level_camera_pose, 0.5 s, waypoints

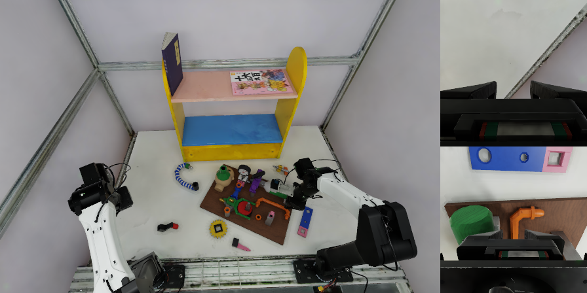R 276 814 369, -26 96 4, -44 -8 -90, 32. L -361 659 301, -23 91 34, -86 -3 -50, 38. Camera 877, -1 76 65, 100 2 0
R569704342474596504456492410032 L410665325477591534414497450038

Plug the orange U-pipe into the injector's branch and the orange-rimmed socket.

R566712342473596503456491411032 L410665326477591535414497450038
